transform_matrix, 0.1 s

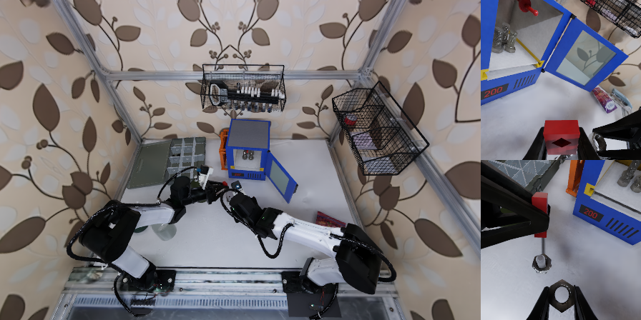R 262 -38 136, 70 32 -64, 44 -90 4, 23. L 322 22 156, 41 -90 -18, -73 -43 52, 28. Camera -127 -61 895, 63 2 -78, 1 -100 -2
right matrix: 0.557 0.444 0.702 0.262 0.313 -0.895 0.317 -0.038 0.769 0.044 -0.638 0.136; gripper: 0.023
left matrix: 0.543 -0.735 0.406 0.322 0.082 -0.435 -0.897 0.022 0.836 0.521 -0.176 0.156; gripper: 0.028

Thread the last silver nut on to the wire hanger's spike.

right matrix: 0.517 0.506 0.690 0.258 0.305 -0.862 0.404 -0.020 0.800 0.002 -0.600 0.163; gripper: 0.000
left matrix: 0.542 -0.736 0.406 0.322 0.083 -0.434 -0.897 0.022 0.836 0.520 -0.174 0.157; gripper: 0.000
